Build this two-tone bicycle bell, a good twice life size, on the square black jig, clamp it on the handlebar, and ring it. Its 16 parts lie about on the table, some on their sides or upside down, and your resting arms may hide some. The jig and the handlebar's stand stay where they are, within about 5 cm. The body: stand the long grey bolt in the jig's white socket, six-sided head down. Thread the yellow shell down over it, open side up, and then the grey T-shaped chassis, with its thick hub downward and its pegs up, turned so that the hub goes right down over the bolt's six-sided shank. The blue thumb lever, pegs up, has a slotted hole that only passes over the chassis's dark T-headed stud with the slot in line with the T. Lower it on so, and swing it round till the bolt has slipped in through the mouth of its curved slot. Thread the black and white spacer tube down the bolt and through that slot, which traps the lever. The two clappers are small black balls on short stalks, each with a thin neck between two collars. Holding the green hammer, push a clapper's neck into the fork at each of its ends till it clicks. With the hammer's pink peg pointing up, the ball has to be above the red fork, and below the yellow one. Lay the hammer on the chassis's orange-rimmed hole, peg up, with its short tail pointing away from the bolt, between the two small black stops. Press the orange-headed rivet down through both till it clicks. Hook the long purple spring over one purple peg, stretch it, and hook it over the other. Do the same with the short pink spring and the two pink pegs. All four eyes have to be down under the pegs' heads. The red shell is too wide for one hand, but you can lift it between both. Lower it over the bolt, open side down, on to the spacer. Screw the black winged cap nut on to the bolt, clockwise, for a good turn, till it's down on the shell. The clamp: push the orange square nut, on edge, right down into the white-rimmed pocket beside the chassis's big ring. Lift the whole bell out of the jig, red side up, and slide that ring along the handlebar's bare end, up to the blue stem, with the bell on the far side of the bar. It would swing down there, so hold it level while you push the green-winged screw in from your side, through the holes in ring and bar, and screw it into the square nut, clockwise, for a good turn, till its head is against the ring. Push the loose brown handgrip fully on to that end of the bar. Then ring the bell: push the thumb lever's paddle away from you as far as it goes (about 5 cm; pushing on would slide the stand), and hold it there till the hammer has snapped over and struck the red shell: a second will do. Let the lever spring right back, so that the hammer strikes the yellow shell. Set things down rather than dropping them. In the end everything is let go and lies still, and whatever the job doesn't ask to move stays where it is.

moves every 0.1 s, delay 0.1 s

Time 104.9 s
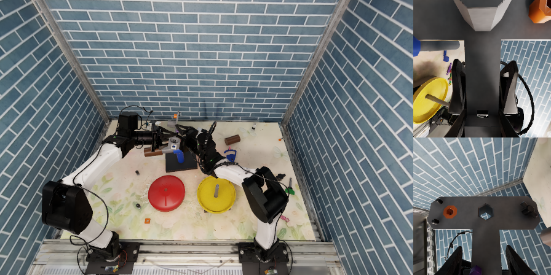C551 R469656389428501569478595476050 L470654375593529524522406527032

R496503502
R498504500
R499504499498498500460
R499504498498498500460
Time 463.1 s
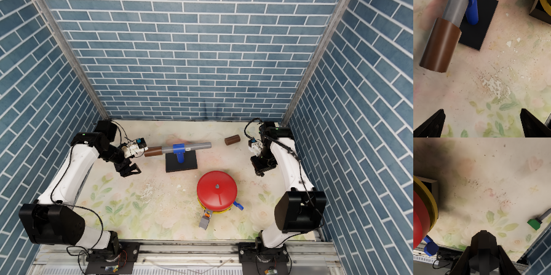C551 R561679351500600502592500539029 L427675355535591521551500414086

R478493492499469500490
R478493492499469500490
R478493492499469500490
R478494492499469500490
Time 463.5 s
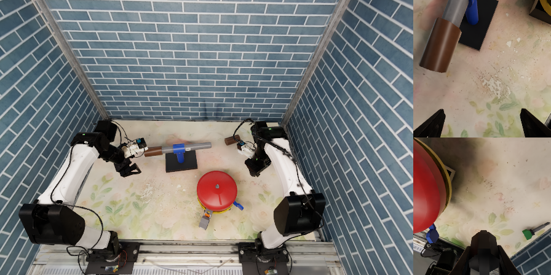C551 R554676349499600502577499564029 L427675355535591521551500414086

R478494492499469500490
R478495492499469500490
R478495492499469500490
R478496492499469500490
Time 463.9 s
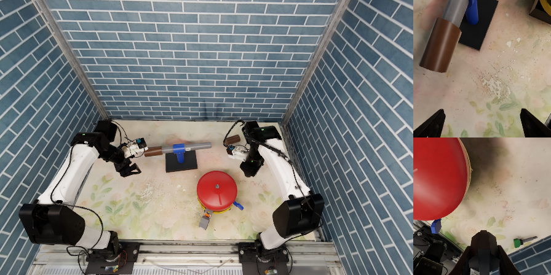C551 R547674347500600502555499583029 L427675355535591521551500414086

R478496492499469500490
R478496491499469500490
R478497491499469500490
R478498491499469499490
